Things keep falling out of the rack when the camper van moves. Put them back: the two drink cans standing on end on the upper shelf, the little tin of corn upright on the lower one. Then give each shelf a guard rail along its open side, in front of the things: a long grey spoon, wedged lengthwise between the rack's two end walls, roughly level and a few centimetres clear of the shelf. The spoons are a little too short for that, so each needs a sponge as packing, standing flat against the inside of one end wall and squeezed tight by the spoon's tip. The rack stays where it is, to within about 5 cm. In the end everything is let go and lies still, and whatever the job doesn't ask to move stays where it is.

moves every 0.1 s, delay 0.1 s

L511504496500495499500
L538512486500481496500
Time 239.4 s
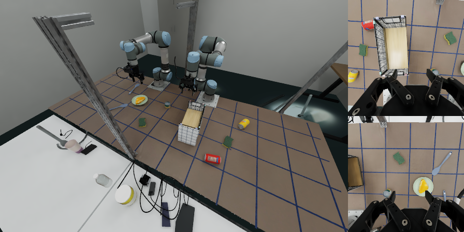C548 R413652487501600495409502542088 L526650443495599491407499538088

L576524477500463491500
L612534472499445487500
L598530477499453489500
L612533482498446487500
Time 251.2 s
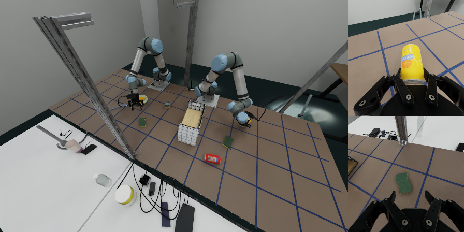C548 R405712452508584446401511502088 L674726429554572544563500422067

R513535508484489506500
R513529510485490506500
R513524511487491506500
R512519510489492505500
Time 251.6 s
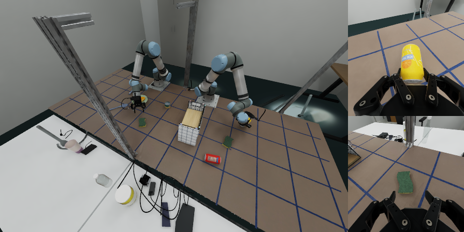C548 R408721453510577436401506492088 L674726429554572544563500422067

R510514509491494504500
R508510507494496503500
R505506505496497502500
R503504503
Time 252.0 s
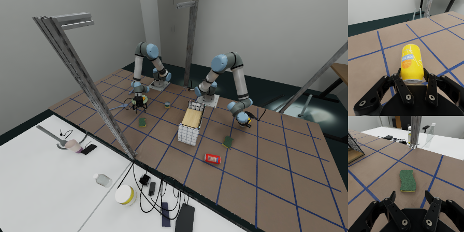C548 R411725456511571431401501486088 L674726429554572544563500422067

R501502502
hold
hold
hold
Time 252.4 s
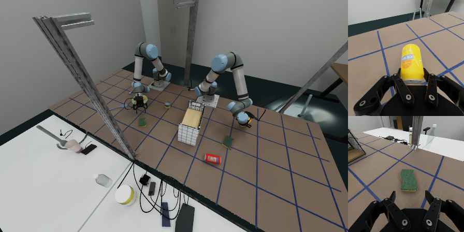C548 R411725456511571430401500485088 L674726429554572544563500422067

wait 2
R501504495
R501509491
R502512487
R503515484
R503516483
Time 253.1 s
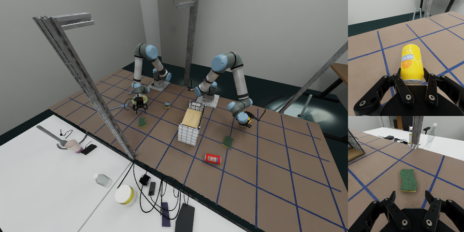C548 R411727455511571430401500485088 L674726429554572544563500422067

R503517482
R503517482
R503517482
R502514485
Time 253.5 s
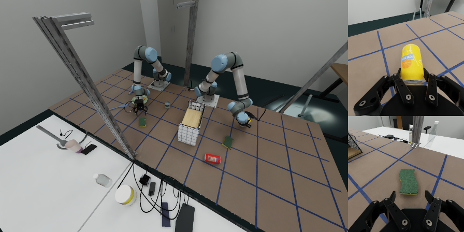C548 R412731451511571430401500485088 L674726429554572544563500422067

R502513485
R502512486
R502512487
R502511487
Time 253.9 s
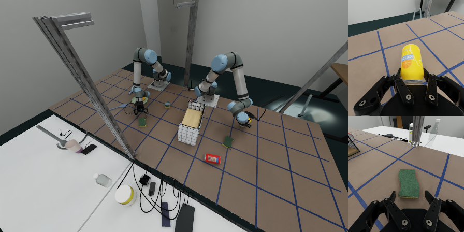C548 R412735447511571430401500485088 L674726429554572544563500422067

R502511488
R502508490
R502506493
R502503495
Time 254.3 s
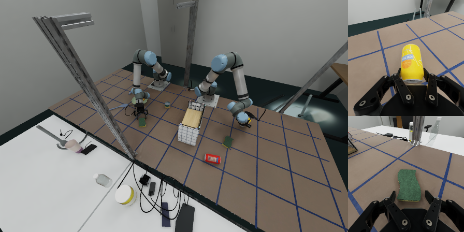C548 R413737445511571430401500485088 L674726429554572544563500422067

R501501497500501500460
R501500498500501500460
R501500499500500500460
hold
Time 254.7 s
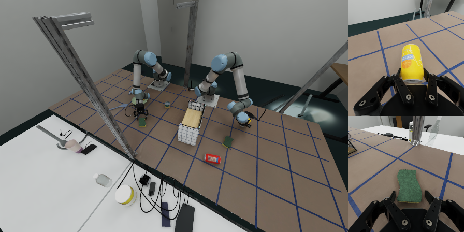C548 R413738444511571430401500485081 L674726429554572544563500422067

R501500499500500500460
R500500500500500500460
R500500500500500500460
R500500500500500500460
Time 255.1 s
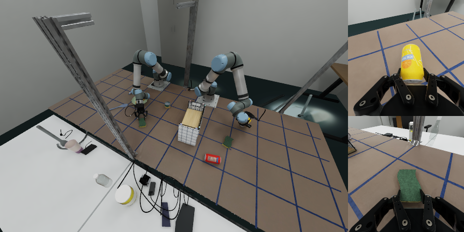C548 R413738444511571430401500485058 L674726429554572544563500422067

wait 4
R500494500
R500488500
R500482500
R500477500
R500475501
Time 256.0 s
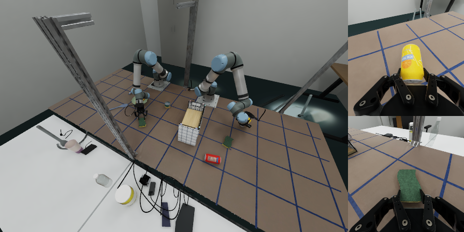C548 R413736444511571430401500485058 L674726429554572544563500422067

R500480501
R500486501
R500491500
R500495500
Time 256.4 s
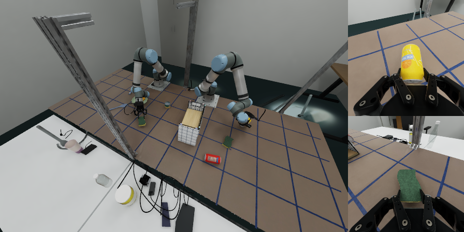C548 R413731444511571430401500485058 L674726429554572544563500422067

R500497500
hold
hold
hold
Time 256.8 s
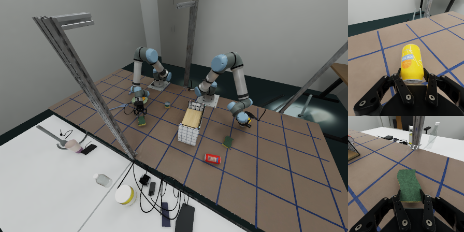C548 R413730444511571430401500485058 L674726429554572544563500422067

hold
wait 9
R501499499500499501490
R504497495501497504490
R510493489501493509490
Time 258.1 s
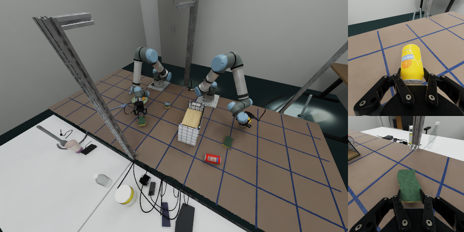C548 R413730444511571430401500485057 L674726429554572544563500422067

R517488481501488514490
R524480474502483520490
R533473467502477525490
R541465463502473530490
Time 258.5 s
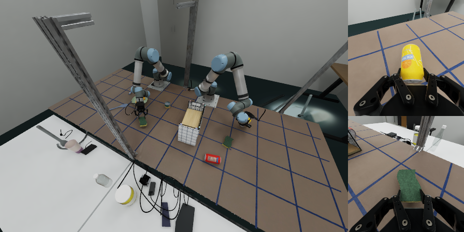C548 R416728440509573432403490476057 L674726429554572544563500422067

R550457460503468535490
R559448459503465538490
R567440460503461541490
R575432463503459543490
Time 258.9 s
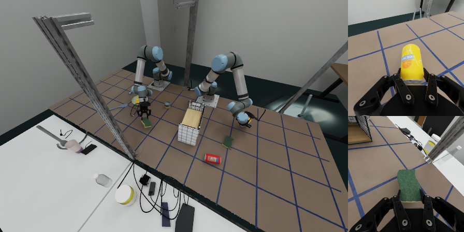C548 R428719431506576436419466453057 L674726429554572544563500422067

R581424467503457545490
R585418474503457545490
R587413481503457545490
R587410488503457544490
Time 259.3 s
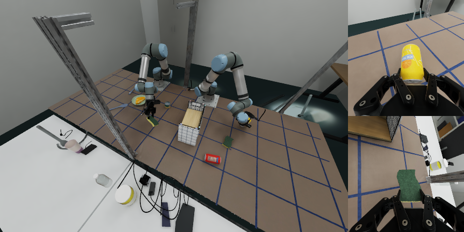C548 R446703422499579439457444429057 L674726429554572544563500422067

R585409495503459542490
R581411502503461540490
R575415507503464537490
R567422511503468533490
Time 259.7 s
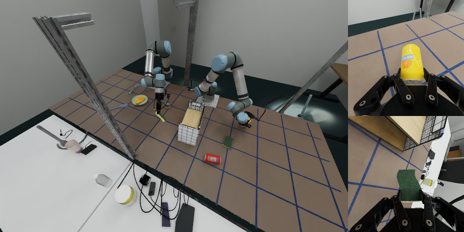C548 R467682420492579439504439421057 L674726429554572544563500422067

R558431513502473528490
R546443513502478523490
R533457511501484516490
R521472508501490510490
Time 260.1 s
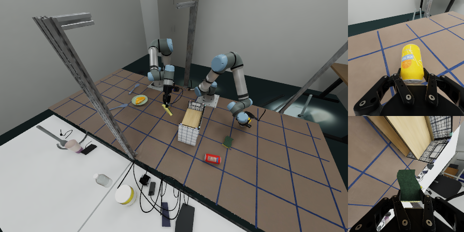C548 R481666422487578439538446424057 L674726429554572544563500422067

R512483505500495506490
R506490503500498503490
R503494501
R501496501
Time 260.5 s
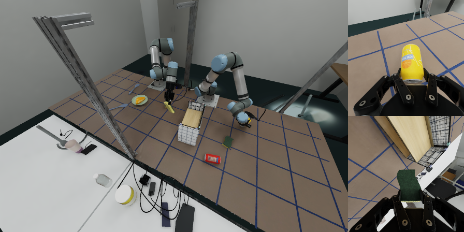C548 R485661424486577438546450427057 L674726429554572544563500422067

R500497500
R500497500
R500498500
hold
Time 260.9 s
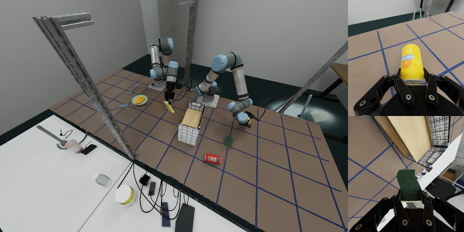C548 R485660424486577438546450427057 L674726429554572544563500422067

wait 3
R503501496500498502490
R512503485501493507490
R526507469502485515490
R543515453503477524490
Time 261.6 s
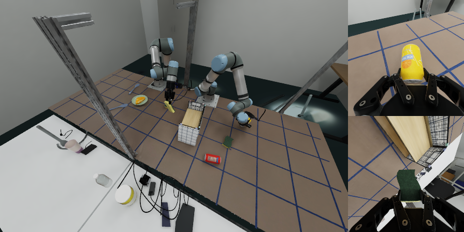C548 R486659422486577438548451428057 L674726429554572544563500422067

R559522441504471532490
R572528436505466537490
R580534437505464540490
R581537445505465539490
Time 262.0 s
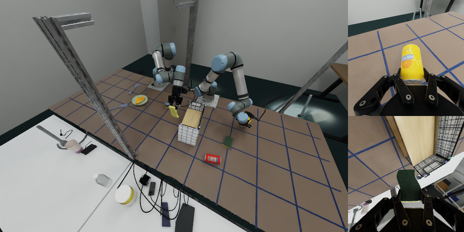C548 R499663410482575436573467440057 L674726429554572544563500422067

R574536456505469535490
R559530469504477528490
R540522481503485519490
R524515489502491511490
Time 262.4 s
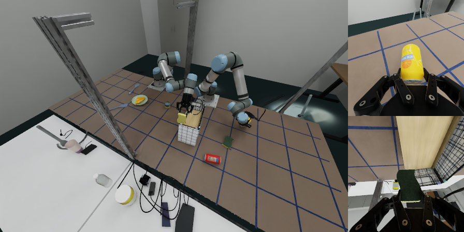C548 R516670398477571433592493461057 L674726429554572544563500422067

R512510495501495506490
R506507497501498503490
R503505499
R501504499
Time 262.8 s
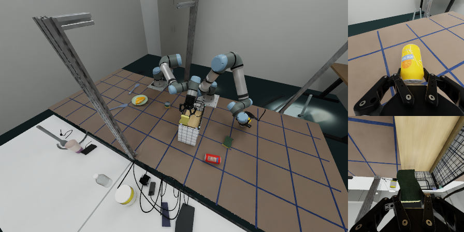C548 R521673396476570433594500466057 L674726429554572544563500422067

R501504500
R500503500
hold
hold
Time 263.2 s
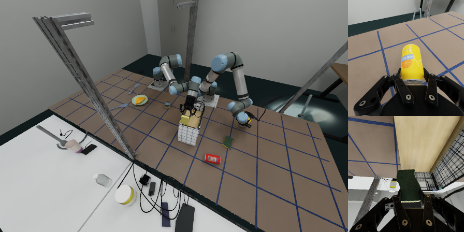C548 R521673396476570433594501466057 L674726429554572544563500422067

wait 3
R501502496
R502505492500500499490
R504507488
R504508486500500498490
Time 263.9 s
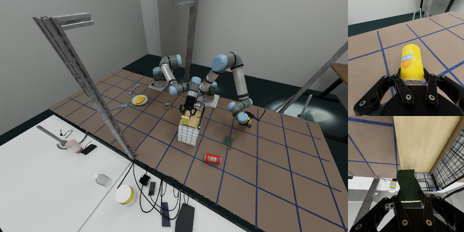C548 R521674395476570433594501466057 L674726429554572544563500422067

R504508486
R503508487
R503507488
R503507489
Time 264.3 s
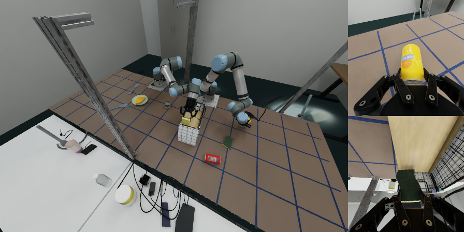C548 R522676392477571433594499467057 L674726429554572544563500422067

R502506490500500499490
R502506490
R502505491
R501505492
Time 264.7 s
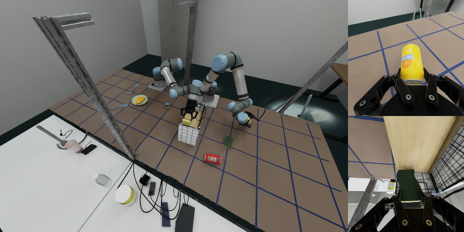C548 R523678390477571433594499467057 L674726429554572544563500422067

R501504493
R501504494501500499490
R500504495
R500504496
